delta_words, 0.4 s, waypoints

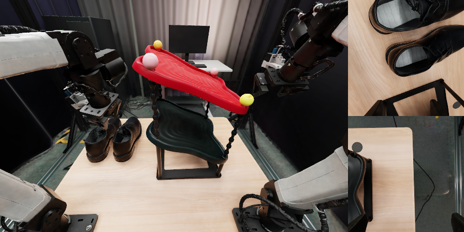R 337 190 414, 0 89 46, 100 -2 3, 94. L -224 275 356, -8 97 23, 22 -21 95, 53. Camera 487, 1 58 82, 100 -2 0

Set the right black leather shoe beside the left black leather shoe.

done
